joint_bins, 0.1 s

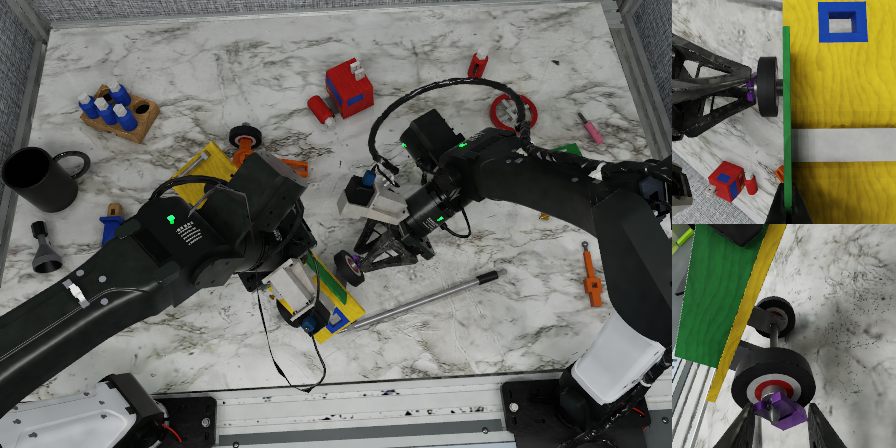R joints 30 105 62 -41 -57 -53, 211 -19 87, -38 75 -54, 89 14 -43, 35. L joints -47 74 58 -46 3 104, 205 70 152, 27 -38 -89, -40 79 -46, 4. Camera -24 27 790, 38 -1 -93, -5 -100 -1

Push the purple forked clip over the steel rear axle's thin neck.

123 127 131 117 128 120 102 127 128 128 128 128 127 0
